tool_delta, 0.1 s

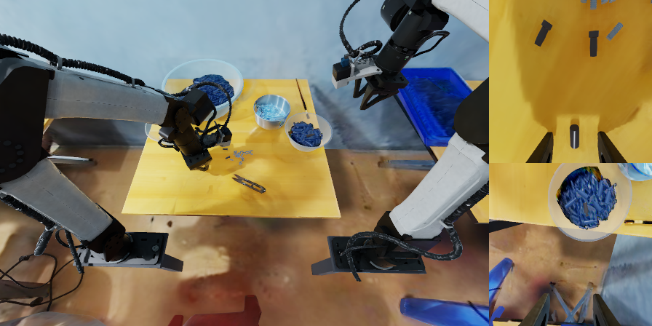R 294 360 410, -13 99 -1, -9 0 100, 41. L -135 535 332, 12 99 6, 46 0 -89, 41. Camera 551, -1 85 53, 100 1 0

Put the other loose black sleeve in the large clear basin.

R500500500500500500501 L499500502500499498501
